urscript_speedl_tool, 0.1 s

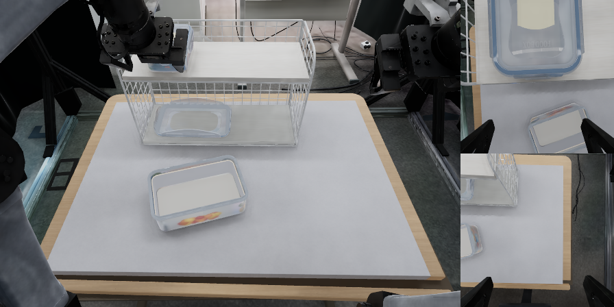R 248 251 343, 0 89 46, 100 -1 2, 95. L -142 299 478, 3 90 44, 100 0 -7, 93. Camera 556, -1 75 66, 100 1 0

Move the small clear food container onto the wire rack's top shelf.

speedl(in_tool([0.000, 0.000, 0.000, 0.00, 0.00, 0.00]), a=5) # right
rq_move(0) # right
speedl(in_tool([0.005, 0.001, -0.093, 0.01, 0.19, -0.02]), a=5) # left
rq_move(0) # left
